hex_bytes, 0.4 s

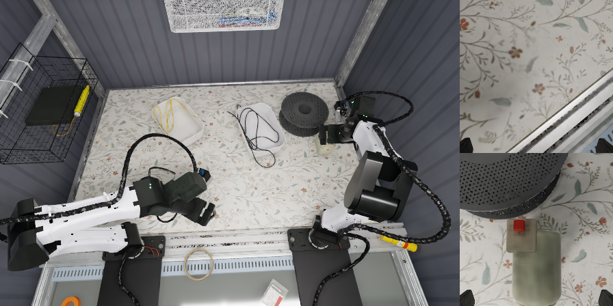R 376 760 521, -1 87 49, 100 -2 4, 93. L -98 765 248, 38 91 17, 82 -24 -51, 93. Camera 871, -1 86 51, 100 1 0

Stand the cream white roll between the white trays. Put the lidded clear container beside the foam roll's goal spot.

80682180D80B7E77F4000735A2C84D7F26E48E3000
